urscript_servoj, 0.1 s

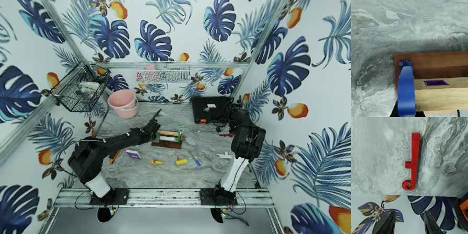R joints -18 122 97 -57 19 -113, 405 -492 67, 3 -34 -94, 100 6 1, 40. L joints -31 103 65 -23 -14 -23, 362 85 67, 51 -8 -86, -15 -99 0, 13. Camera -56 -61 808, 63 0 -78, 0 -100 0
servoj([-0.3154, 2.1261, 1.6952, -0.9887, 0.3384, -1.9725]) # right
rq_move(146) # right
servoj([-0.5362, 1.7937, 1.1308, -0.4014, -0.2476, -0.4097]) # left
rq_move(221) # left

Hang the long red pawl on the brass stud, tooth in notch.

servoj([-0.3238, 2.1362, 1.6478, -0.9252, 0.3357, -1.9726]) # right
rq_move(144) # right
rq_move(255) # left
